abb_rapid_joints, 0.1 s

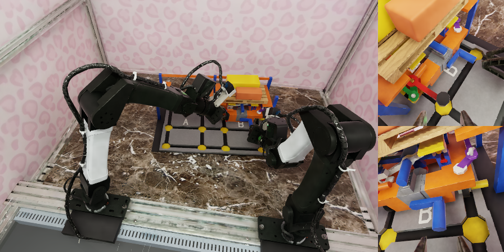R joints 14 98 20 54 0 21, 372 -203 58, 87 24 -43, 9 -94 -34, 29. L joints -43 107 72 0 6 5, 374 -68 126, 50 -60 -62, -77 -64 0, 34. Camera -278 -32 746, 67 10 -74, 15 -99 0
T_ROB_R: MoveAbsJ [14.4,97.7,20.3,53.8,0.2,21.4], vmax, fine, tool0;
T_ROB_R: g_MoveTo 29.3;
T_ROB_L: MoveAbsJ [-42.7,107.0,72.0,-0.2,5.6,5.4], vmax, fine, tool0;
T_ROB_L: g_MoveTo 33.8;

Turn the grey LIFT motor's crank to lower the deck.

T_ROB_R: g_MoveTo 31.0;
T_ROB_L: MoveAbsJ [-42.2,106.8,71.1,-0.8,6.5,5.9], vmax, fine, tool0;
T_ROB_L: g_MoveTo 34.3;
